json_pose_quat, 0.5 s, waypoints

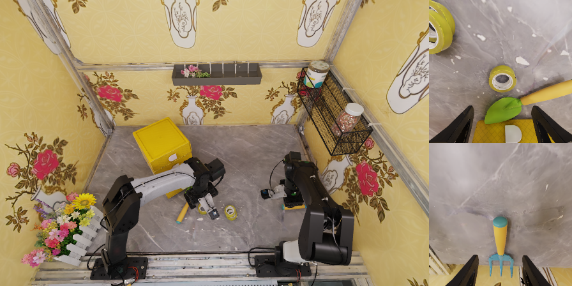R 226 -365 84, 0 -14 -99, 100 1 0, 51. L 230 -2 81, 1 1 -100, -51 86 0, 72. Camera -131 -62 885, 65 0 -76, -1 -100 -2
{"right": {"position": [0.226, -0.365, 0.084], "rotation": [0.048, 0.702, 0.709, -0.048], "gripper": 0.051}, "left": {"position": [0.230, -0.002, 0.081], "rotation": [0.007, -0.264, 0.964, 0.002], "gripper": 0.072}}

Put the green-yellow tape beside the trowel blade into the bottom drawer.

{"right": {"gripper": 0.050}, "left": {"position": [0.229, -0.004, 0.017], "rotation": [0.000, -0.264, 0.964, 0.000]}}
